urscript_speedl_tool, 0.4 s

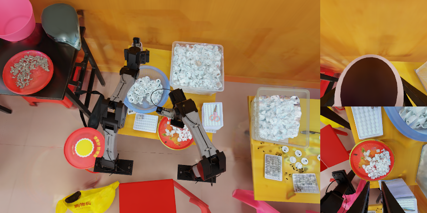R 92 1071 259, -8 100 2, 30 0 95, 26. L -117 1086 673, 6 49 87, 100 1 -8, 91. Camera 1238, 1 96 30, 100 -1 0

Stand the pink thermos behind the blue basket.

speedl(in_tool([0.000, 0.000, 0.000, 0.00, 0.00, 0.00]), a=5) # right
rq_move(183) # right
speedl(in_tool([0.000, 0.001, 0.000, -0.01, 0.00, 0.00]), a=5) # left
rq_move(113) # left
